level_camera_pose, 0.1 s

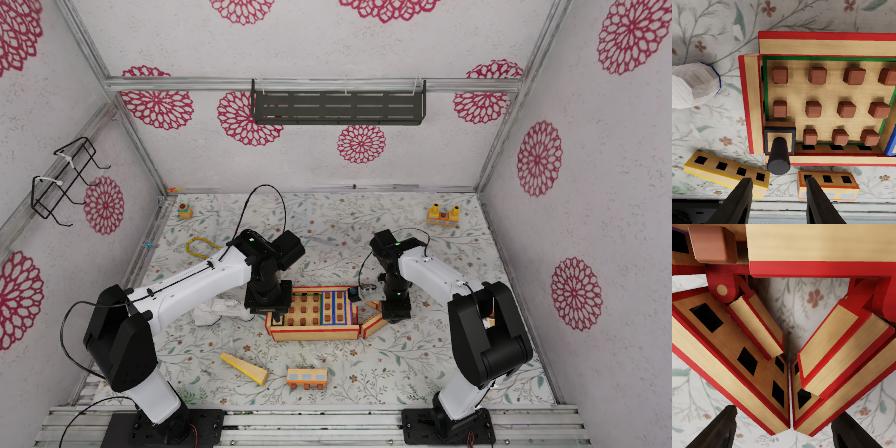R 132 826 392, 0 100 -1, -2 1 100, 69. L -160 769 360, 0 100 0, 100 0 2, 39. Camera 890, -1 77 63, 100 1 0
R533706348500600499498501600069 L460692340500600500600500502039

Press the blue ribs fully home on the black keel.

R533701349500600501498499600070
